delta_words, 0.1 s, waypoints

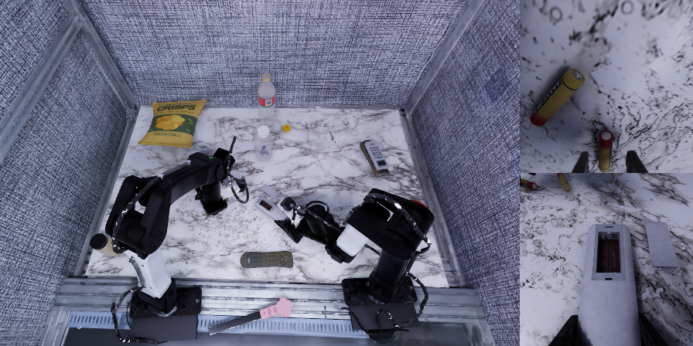R 54 868 345, -68 51 53, 61 0 79, 44. L -180 851 367, -13 99 -8, 49 0 -87, 26. Camera 882, -2 86 51, 100 3 0

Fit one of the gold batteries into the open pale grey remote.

R tipaway 0 close 23 L left 2 down 2 away 1 cw 1 close 1
